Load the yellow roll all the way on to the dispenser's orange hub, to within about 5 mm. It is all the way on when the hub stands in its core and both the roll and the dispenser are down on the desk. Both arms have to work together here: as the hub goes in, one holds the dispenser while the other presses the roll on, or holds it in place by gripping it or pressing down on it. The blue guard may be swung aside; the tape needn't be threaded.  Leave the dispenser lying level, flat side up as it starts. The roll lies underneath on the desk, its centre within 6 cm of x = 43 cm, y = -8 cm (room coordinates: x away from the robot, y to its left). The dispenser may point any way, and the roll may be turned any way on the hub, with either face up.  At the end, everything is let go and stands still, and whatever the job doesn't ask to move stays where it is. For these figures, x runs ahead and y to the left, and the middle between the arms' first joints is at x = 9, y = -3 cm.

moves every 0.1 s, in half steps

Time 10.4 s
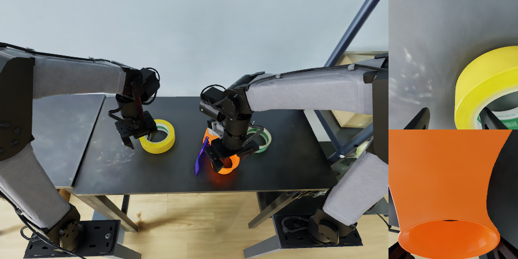C553 R529632318503599485589504546092 L461634339498600495586504551057

R472498542503500507500 L511526520509500498500
R477490535505500507500 L509516518509500498500
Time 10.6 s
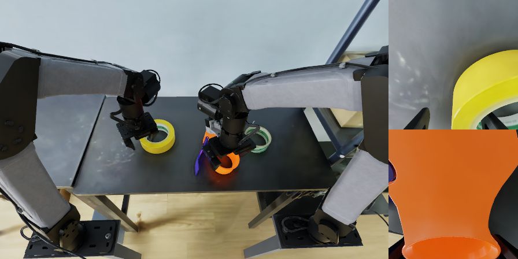C553 R527632321502599486589505546092 L461636339498600496586503551057

R485490524 L507510516507500497500
R494492513 L507506516507500497500
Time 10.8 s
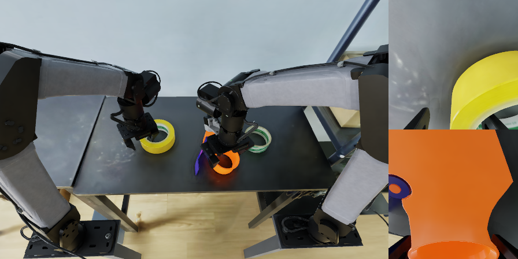C553 R526632321501599487588505546092 L462636340499600497586503551057

R496492511 L506504513
R496494511500500502460 L506504511504500499460
